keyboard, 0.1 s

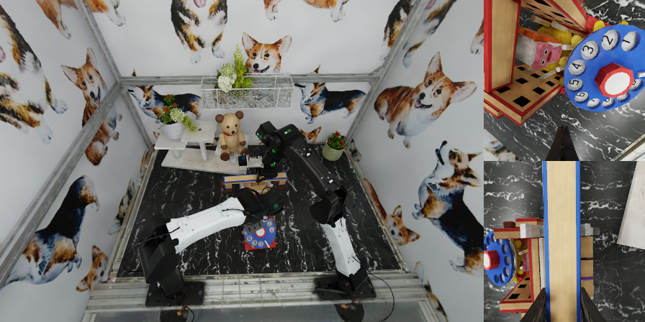R 62 667 493, -37 93 -1, -8 -2 100, 31. L 21 725 346, -4 92 39, 39 37 -84, 0. Camera 884, 0 76 65, 100 0 0

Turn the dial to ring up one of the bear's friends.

R> z17
